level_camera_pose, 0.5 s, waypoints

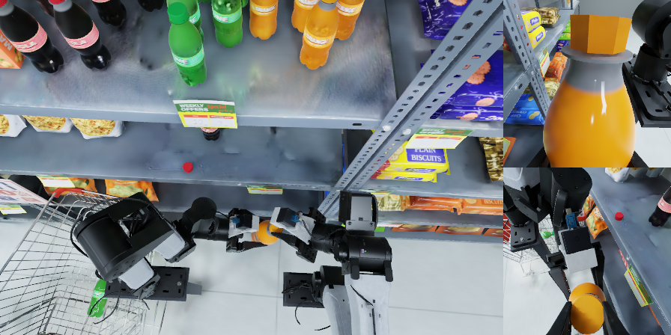R 61 731 148, -77 57 28, 33 -1 94, 28. L 30 847 158, 96 28 -4, -4 -1 -100, 53. Camera 910, 0 93 37, 100 0 0
R515683287423557528533499594028 L508712290596528496496499400053

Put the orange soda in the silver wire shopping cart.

R516685287424558529535500594016 L507712290596528496496499400040
